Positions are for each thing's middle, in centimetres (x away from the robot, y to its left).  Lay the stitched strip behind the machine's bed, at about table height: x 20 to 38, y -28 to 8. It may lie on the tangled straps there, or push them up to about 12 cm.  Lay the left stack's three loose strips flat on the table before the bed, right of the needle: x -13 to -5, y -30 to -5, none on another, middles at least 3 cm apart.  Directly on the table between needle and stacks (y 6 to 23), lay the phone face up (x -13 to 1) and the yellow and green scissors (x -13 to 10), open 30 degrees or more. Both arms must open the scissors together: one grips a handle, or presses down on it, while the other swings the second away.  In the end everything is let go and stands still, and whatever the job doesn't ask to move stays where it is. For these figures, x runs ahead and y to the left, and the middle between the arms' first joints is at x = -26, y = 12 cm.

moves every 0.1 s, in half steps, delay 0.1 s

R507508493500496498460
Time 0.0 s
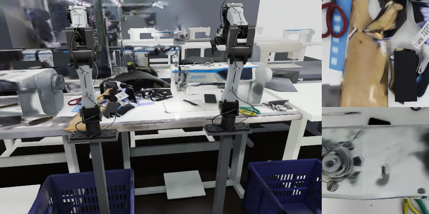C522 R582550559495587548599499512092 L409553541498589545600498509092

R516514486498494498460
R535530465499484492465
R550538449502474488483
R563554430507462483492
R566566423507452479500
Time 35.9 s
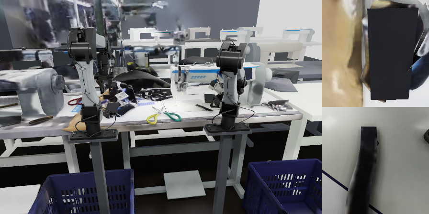C522 R573618545451567557573495568041 L426594540499600505600500510036

R486554472481504505500
R486548470483502504500
R486544470483502504500
R488538472486500502500
R488534472486500502500
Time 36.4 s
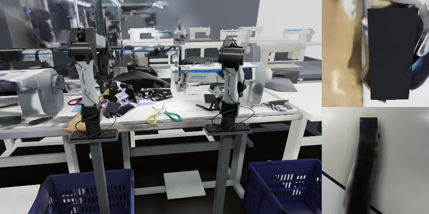C522 R573622545451567556574497568041 L426594540499600505600500510036

R488530472486500502500
R488528472486500502500
R488528474486500502500
R488528474488500502500
R489524476488500500500
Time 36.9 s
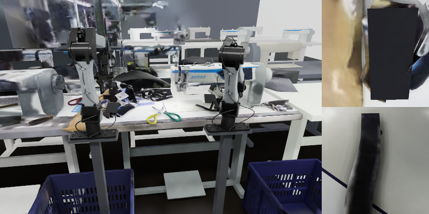C522 R573623545451568555574499568041 L426594540499600505600500510036

R491520479490502501500
R495520481490502499500
R498518484492502499500
R500518486492502497500
R500518486492502497500
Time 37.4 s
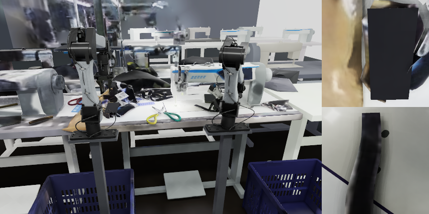C522 R571624544449567554573501568041 L426594540499600505600500510036

R500518486492502497500
R500518486492500497500
R500518486492500497500
R502518486492500497500
R502516486492500497500
R502514488493500495500
R502514488495500495500
R502514488495502495500
R502514488495502495500
R502516488492502497500
R502518488492500497500
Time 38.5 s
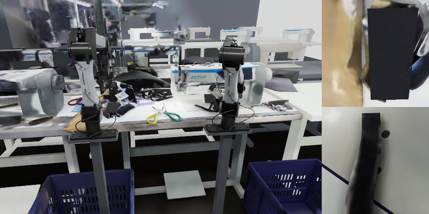C522 R571624544449567555573501568041 L426594540499600505600500510036

R502516488492500497500
R502514488493502495474
R503514490495502495474
R511514493493504493487
R517516496493506489500
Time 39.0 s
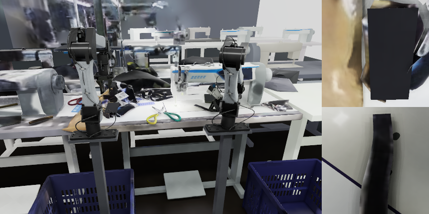C522 R569624543446565553572503569016 L426594540499600505600500510036

R517514496493506489500
R517516496493506489500
R520508501500506488500
R521498507504506484500
R525486508508506483500
R529474510512506484500
R528468504508504489500
R526466500505502495500
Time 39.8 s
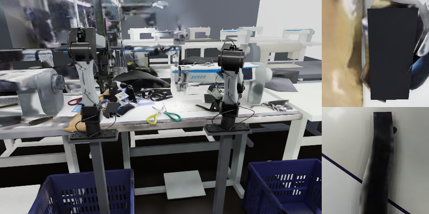C522 R571624541451568554573500568015 L426594540499600505600500510036

R528456500505500497500
R530450502504498499500
R529446512511498495500
R529446524519496495500
R526452532521496493500
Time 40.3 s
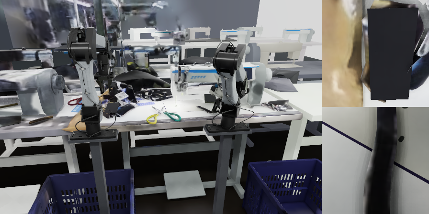C522 R572622534449573546574510566015 L426594540499600505600500510036

R521456535521498495500
R519458535521498497500
R518460533519500497500
R517460535519500497500
R517460535518502499500
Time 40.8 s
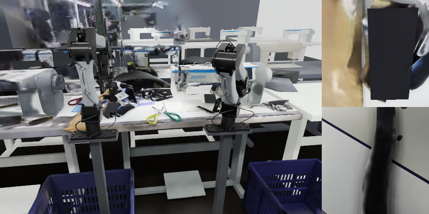C522 R573621534450573546573508568015 L426594540499600505600500510036

R514466528516502498500
R506476517512500502500
R501486510508498501500
R499492506
hold
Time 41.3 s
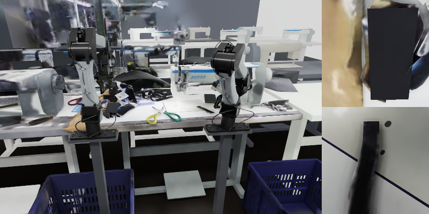C522 R575617537450570551573502568015 L426594540499600505600500510036

hold
hold
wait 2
R496504497495502495506
R493508495489502490506
R487516492480504483515
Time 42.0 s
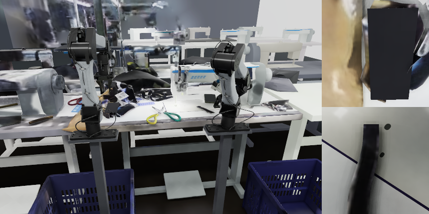C522 R575616538450570552573501568019 L426594540499600505600500510036

R485526490471508478512
R490534488469512477513
R499536490471518478508
R507538491478518483505
R511538493484516486500
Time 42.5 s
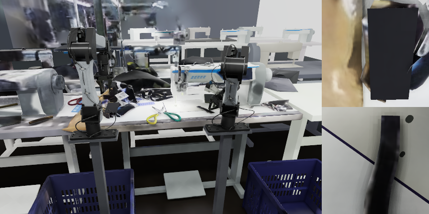C522 R570619537458581541571502570040 L426594540499600505600500510036

R510542489487512490500
R505548482487510494500
R501550476486508496500
R500546474486506498500
R499538476486504498500
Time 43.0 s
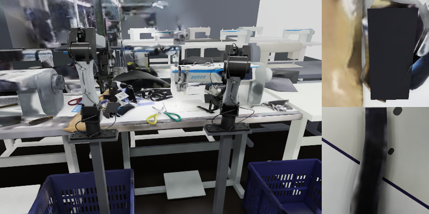C522 R571622539463583542575499566041 L426594540499600505600500510036

R499532476488504498500
R499528478490502497500
R501528478490502497500
R501526478490504497500
R499526478490502497500
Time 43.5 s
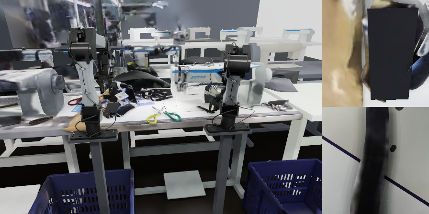C522 R571624538463583541575501566041 L426594540499600505600500510036

R501522482492502497500
R500520484492502497500
R501520482492502497500
R501520482492502499500
R501518482492500499500
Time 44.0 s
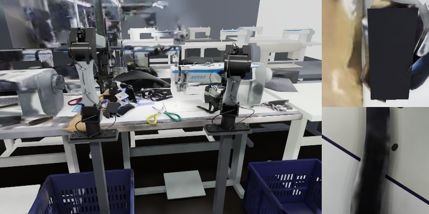C522 R571624538463583542575501566041 L426594540499600505600500510036

R501518482492500497500
R503518482492500497500
R500518484492500497500
R500516484492500497500
R500516484492500497500
R502516484492500497500
R502516484492500497500
R502514484492500497500
R502514484492500497500
R502514486492500497500
R502514486492500497500
R502516484492500497500
R502514484492500497500
R500510484492500497500
R501506482492500497500
R499498480494500497500
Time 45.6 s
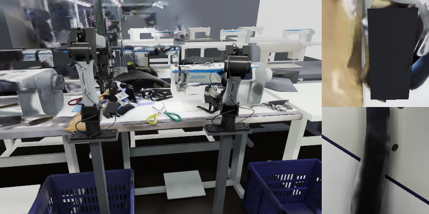C522 R571624538463583542575500566041 L426594540499600505600500510036

R497492477492502499500
R498500484
R499502492
R499510496
R499516496
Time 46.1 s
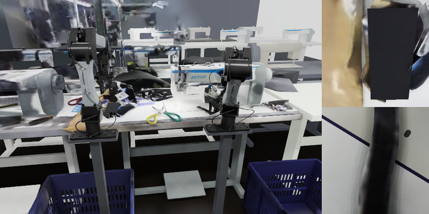C522 R570624534465585539575501566041 L426594540499600505600500510036

R498512498
R499512494
R499512490
R499512490
R499512490
R499512490
R499512490
R499512490
R499512490
R499512490
R499512490
R499512490
R499512490
R499512490496500499474
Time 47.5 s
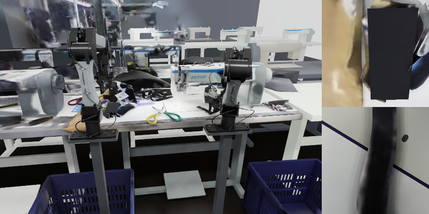C522 R570624535464584541576500565041 L426594540499600505600500510036

R499512490496500499474
R503512490494500497487
R503510490494500497494
R503510490494500497494
R503510490494500497494
R505500497501500496504
R508490503507500493500
R510476503509500493500
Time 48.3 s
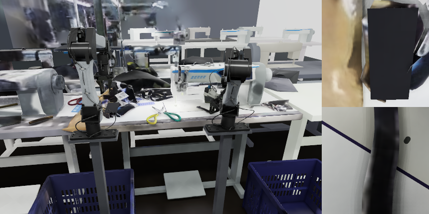C522 R570624535463583542575500566021 L426594540499600505600500510036

R514464500509502493500
R515454494505500497500
R517442494500498500500
R519434511506498501500
R517434523512496500500
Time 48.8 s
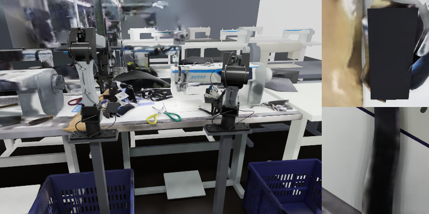C522 R571623528465587535577505564021 L426594540499600505600500510036

R510444528516494500500
R506452529516494500500
R504456531518496501500
R502458531516498502500
R502458531516498502500
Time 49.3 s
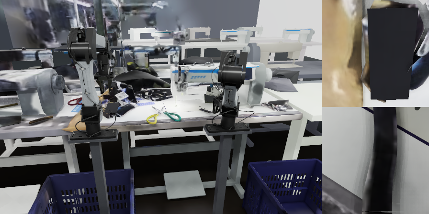C522 R573620527466588533576505565021 L426594540499600504600500510036

R504458531516498502500
R502466527514498502500
R498478516510498503500
R497490508506500503500
R499494504
